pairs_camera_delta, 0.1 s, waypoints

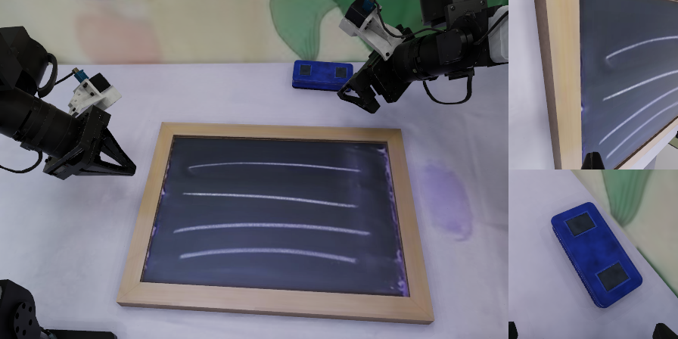R 178 -158 668, -45 -2 89, 63 -71 31, 95. L -180 -3 565, 67 42 61, 74 -33 -59, 0. Camera 534, -3 -57 -82

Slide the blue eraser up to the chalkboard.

R: position x=-20 y=-13 z=+9 rotation rx=+3.2 ry=-3.1 rz=-2.3 | L: position x=+7 y=+8 z=+5 rotation rx=-1.2 ry=+3.2 rz=-1.3
